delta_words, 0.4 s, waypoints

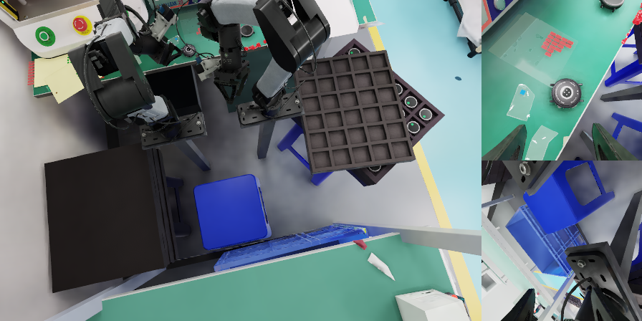R -47 714 344, 2 79 -62, 36 57 74, 55. L -245 733 524, 45 77 45, 72 -2 -69, 65. Camera 799, -4 98 21, 100 4 0

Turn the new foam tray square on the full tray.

R right 41 down 12 away 73 tipaway 5 cw 25 tipright 7 open 1 L right 0 open 1
